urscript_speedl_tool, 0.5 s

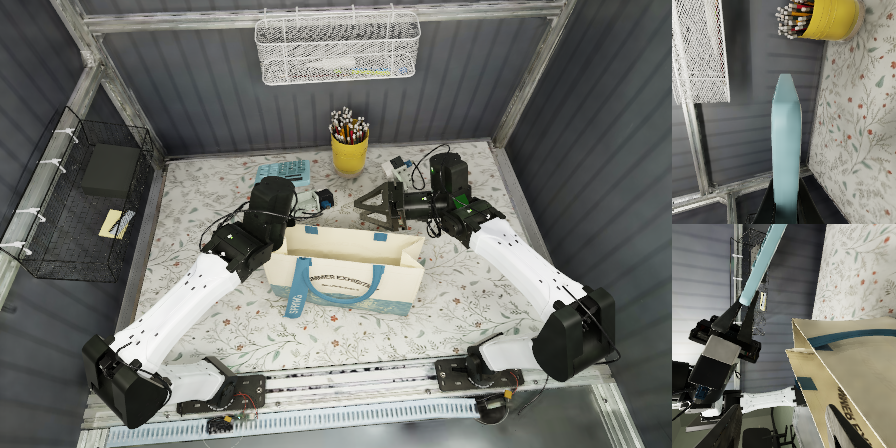R 51 641 440, -97 23 9, 24 96 12, 56. L -125 624 494, -1 38 93, 10 92 -37, 12. Camera 946, -1 85 53, 100 1 0

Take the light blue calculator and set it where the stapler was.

speedl(in_tool([0.007, -0.001, -0.015, 0.24, 0.14, 0.32]), a=5) # right
rq_move(98) # right
speedl(in_tool([0.059, 0.049, -0.066, 0.26, 0.22, 0.19]), a=5) # left
rq_move(255) # left
